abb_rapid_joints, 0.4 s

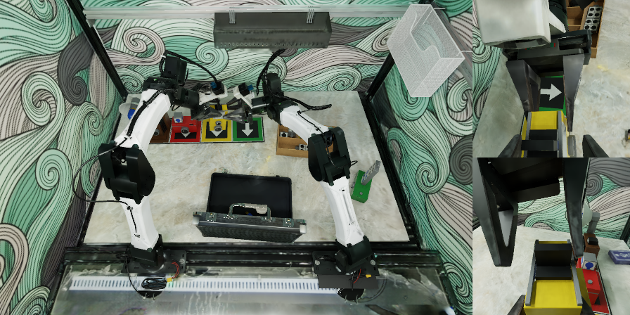R joints 23 142 119 -1 -74 -28, 475 83 198, -16 98 -10, 98 17 8, 34. L joints -11 113 112 -55 39 65, 457 110 238, 30 -71 -64, -95 -14 -28, 48. Camera -136 26 888, 52 2 -85, 1 -100 -2
T_ROB_R: MoveAbsJ [23.5,141.7,119.4,-1.1,-74.4,-27.7], vmax, fine, tool0;
T_ROB_R: g_MoveTo 34.4;
T_ROB_L: MoveAbsJ [-10.8,113.3,111.8,-54.6,39.1,65.4], vmax, fine, tool0;
T_ROB_L: g_MoveTo 47.5;

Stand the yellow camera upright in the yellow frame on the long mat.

T_ROB_R: MoveAbsJ [24.1,153.8,135.9,-3.5,-71.1,-25.2], vmax, fine, tool0;
T_ROB_R: g_MoveTo 18.0;
T_ROB_L: MoveAbsJ [-11.9,112.5,111.2,-56.6,40.1,65.8], vmax, fine, tool0;
T_ROB_L: g_MoveTo 46.6;
